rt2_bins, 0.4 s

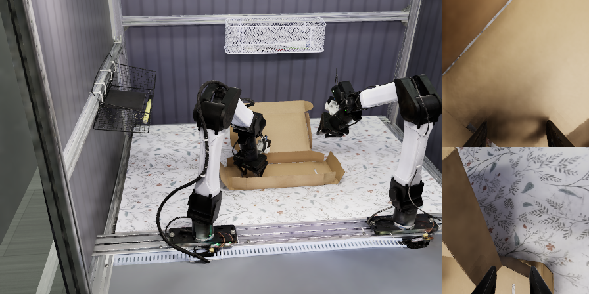R 400 -161 115, 55 30 -78, 4 -94 -33, 34. L 299 114 16, 18 -16 -97, -67 -74 0, 58. Camera -997 331 889, 86 -7 -50, -8 -100 0

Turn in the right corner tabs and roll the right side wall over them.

0 122 155 138 99 93 135 132 128 128 128 128 128 128 95
